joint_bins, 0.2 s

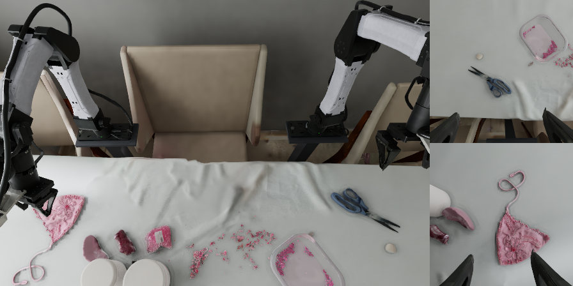R joints -8 78 67 -51 5 10, 330 -457 179, 48 -14 -87, -31 -95 -2, 63. L joints 12 77 99 -84 7 12, 278 440 312, 50 0 -87, -2 -100 -1, 92. Camera 499 1 842, -47 1 -88, 2 100 0

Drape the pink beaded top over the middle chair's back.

133 147 108 161 141 153 141 128 128 128 128 128 128 255
